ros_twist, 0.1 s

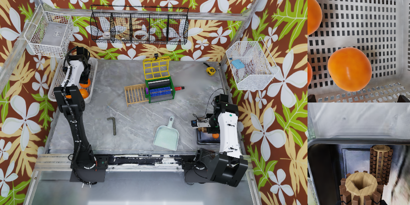R 155 -344 132, 2 -1 -100, 100 -3 2, 35. L 515 410 113, 27 34 -90, 96 -6 27, 85. Camera -161 -26 981, 49 -2 -87, 0 -100 2

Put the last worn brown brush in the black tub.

right_twist: {linear: {x: -0.014, y: -0.003, z: -0.053}, angular: {x: 0.01, y: 0.05, z: 0.01}}
right_gripper: {position: 0.030}
left_twist: {linear: {x: 0.013, y: 0.025, z: -0.079}, angular: {x: -0.01, y: 0.13, z: 0.03}}
left_gripper: {position: 0.086}
